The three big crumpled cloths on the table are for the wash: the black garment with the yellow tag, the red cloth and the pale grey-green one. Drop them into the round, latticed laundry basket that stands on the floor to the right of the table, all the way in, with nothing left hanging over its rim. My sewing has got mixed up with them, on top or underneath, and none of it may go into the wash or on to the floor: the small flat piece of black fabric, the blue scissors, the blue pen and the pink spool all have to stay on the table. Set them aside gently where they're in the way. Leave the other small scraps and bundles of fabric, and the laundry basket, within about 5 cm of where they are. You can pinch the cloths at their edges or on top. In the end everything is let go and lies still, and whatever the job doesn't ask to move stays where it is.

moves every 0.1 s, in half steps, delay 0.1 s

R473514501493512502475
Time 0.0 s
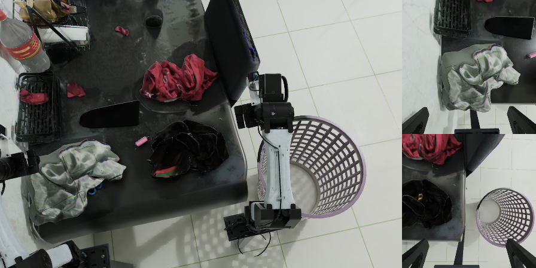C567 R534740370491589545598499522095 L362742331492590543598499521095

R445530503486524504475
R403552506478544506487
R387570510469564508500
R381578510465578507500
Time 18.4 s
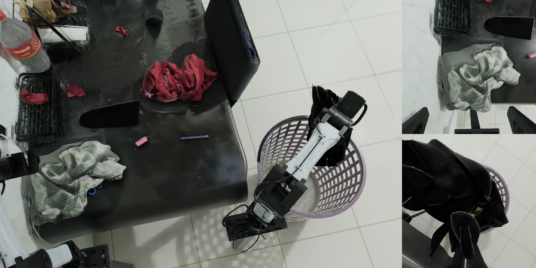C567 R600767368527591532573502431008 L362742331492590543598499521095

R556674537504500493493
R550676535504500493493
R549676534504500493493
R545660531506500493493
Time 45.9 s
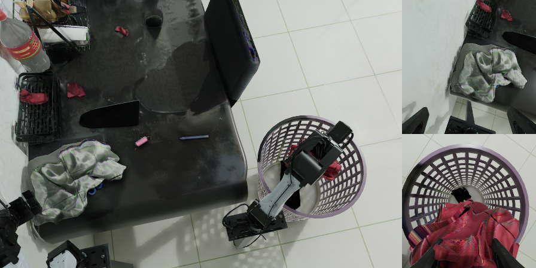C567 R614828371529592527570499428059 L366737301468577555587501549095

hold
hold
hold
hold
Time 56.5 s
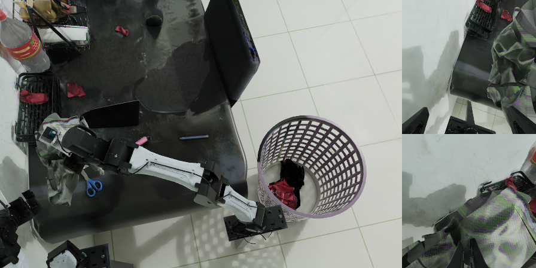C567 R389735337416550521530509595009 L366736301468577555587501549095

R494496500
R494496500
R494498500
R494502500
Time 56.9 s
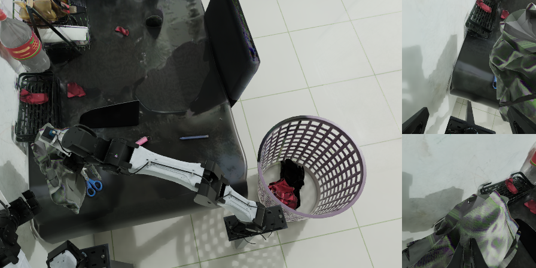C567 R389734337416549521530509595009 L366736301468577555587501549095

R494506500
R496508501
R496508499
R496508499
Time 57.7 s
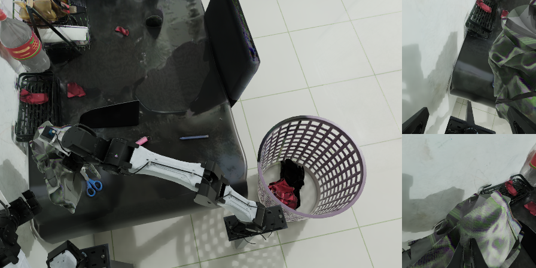C567 R389733338415548522530510595009 L366736301468577555587501549095

R498510499
R498510499
R498510499
R498510499
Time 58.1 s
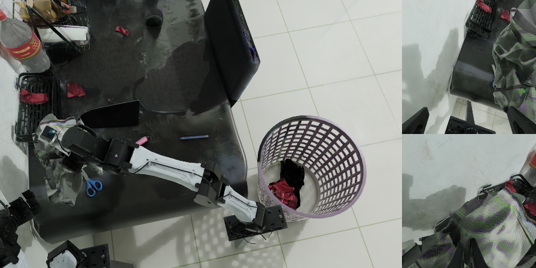C567 R389733338415548522530510595009 L366736301468577555587501549095

R498508499
R498508499
R498508499
R498508499
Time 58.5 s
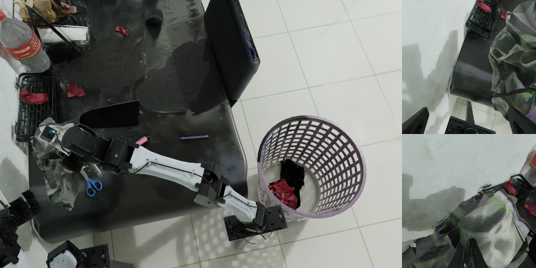C567 R389733338415548522530510595009 L366736301468577555587501549095

R498508499
R498508499
R500504500
hold
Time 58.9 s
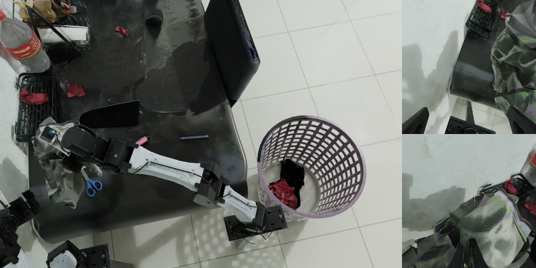C567 R389734338415548522530510595009 L366736301468577555587501549095

hold
hold
hold
hold
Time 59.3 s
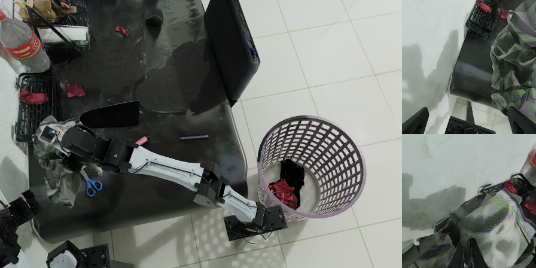C567 R389734338415549522530510595009 L366736301468577555587501549095

hold
hold
hold
hold
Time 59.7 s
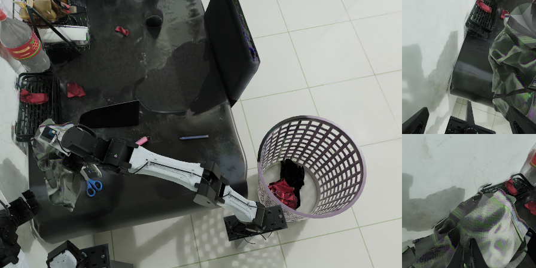C567 R389734338415549522530510595009 L366736301468577555587501549095

hold
hold
hold
hold
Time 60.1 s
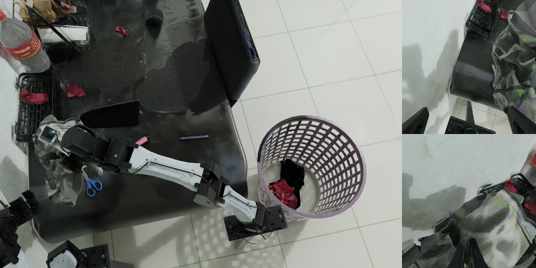C567 R389734338415549522530510595009 L366736301468577555587501549095

hold
hold
hold
hold
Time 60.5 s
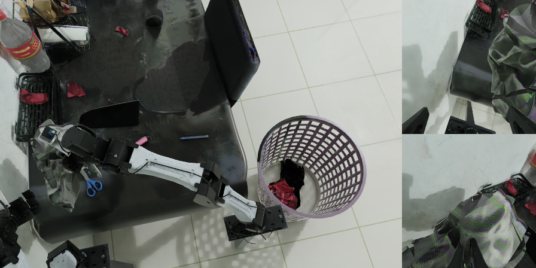C567 R389734338415549522530510595009 L366736301468577555587501549095

hold
hold
hold
hold
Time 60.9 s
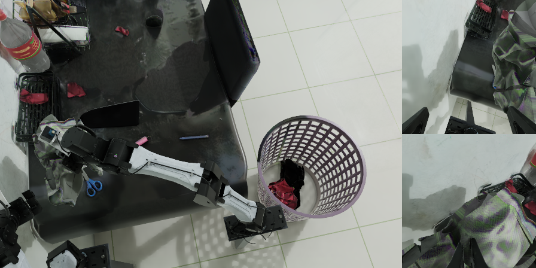C567 R389734338415549522530510595009 L366736301468577555587501549095

hold
hold
hold
hold
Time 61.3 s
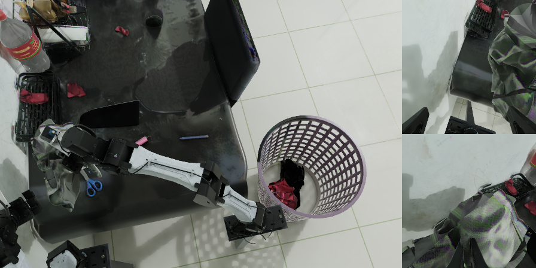C567 R389734338415549522530510595009 L366736301468577555587501549095

hold
hold
hold
hold
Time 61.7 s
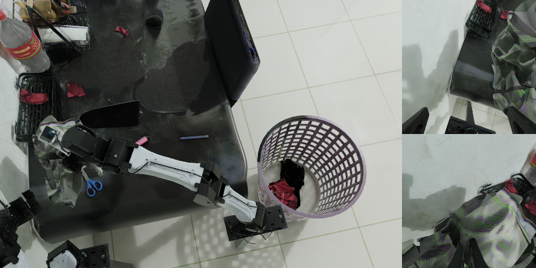C567 R389734338415549522530510595009 L366736301468577555587501549095

hold
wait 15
R530492511499508498491
R561482519497514495491
R611460535494526492491
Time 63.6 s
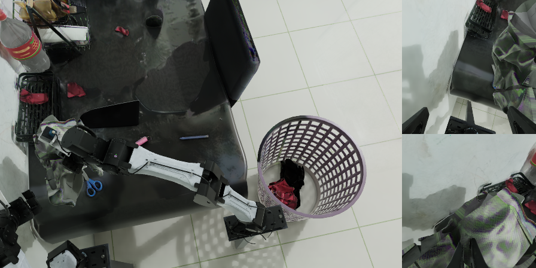C567 R389737337416551521530510595009 L366736301468577555587501549095

R656414552495536495491
R686378563498546499491
R696376565498548501491
R699410562495550495491
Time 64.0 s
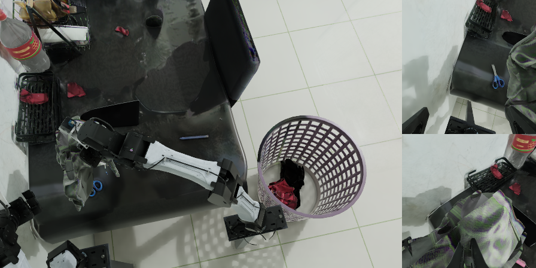C567 R404734343423557528541511590009 L366736301468577555587501549095

R695452559491548487491
R694486556489548480491
R697498553488548478491
R700498550489546480491
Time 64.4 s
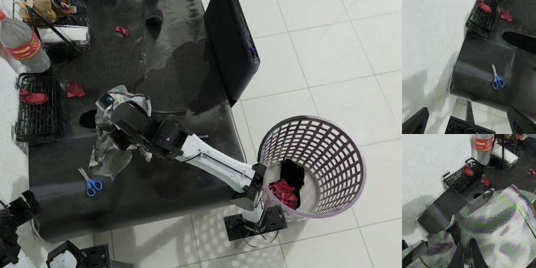C567 R434721354433560545563514576009 L366736301468577555587501549095

R701494546490546483491
R702496542490546483491
R699496537490544483491
R696502534490542483491
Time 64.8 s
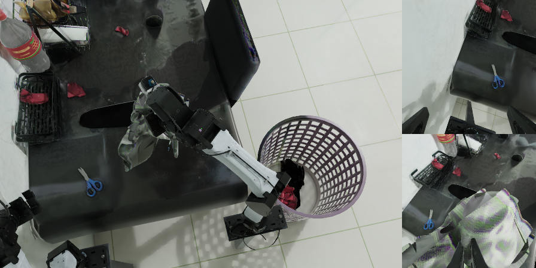C567 R459720363447566554578513561009 L366736301468577555587501549095

R693508529489540480491
R690510520486536482491
R684510510486532482491
R682506501486530482491
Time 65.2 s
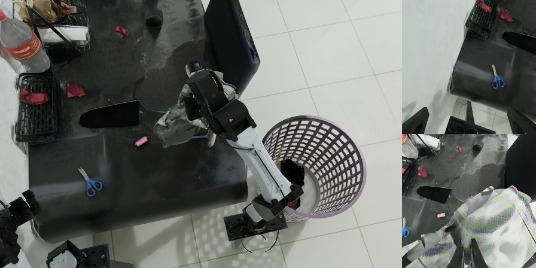C567 R492720375470573562594510533009 L366736301468577555587501549095

R678502494488528482491
R673498484489530487491
R669494481493532490491
R665494474494536492491
